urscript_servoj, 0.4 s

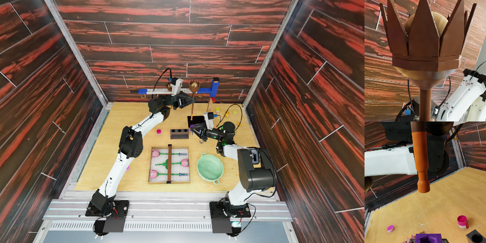R joints 5 93 39 60 -68 25, 352 -117 231, 30 96 2, 90 -27 -35, 20. L joints -30 151 139 80 68 -83, 402 -107 385, -34 -87 34, -86 44 26, 7. Camera -112 -47 859, 63 -2 -78, 0 -100 2
servoj([0.0805, 1.6316, 0.6841, 1.0425, -1.1823, 0.4322]) # right
rq_move(200) # right
servoj([-0.5217, 2.6331, 2.4315, 1.3909, 1.1889, -1.4410]) # left
rq_move(234) # left

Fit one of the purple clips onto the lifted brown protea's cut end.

servoj([0.0811, 1.6245, 0.6839, 1.0416, -1.1813, 0.4319]) # right
rq_move(255) # right
servoj([-0.5209, 2.6242, 2.4198, 1.3880, 1.1763, -1.4303]) # left
rq_move(255) # left
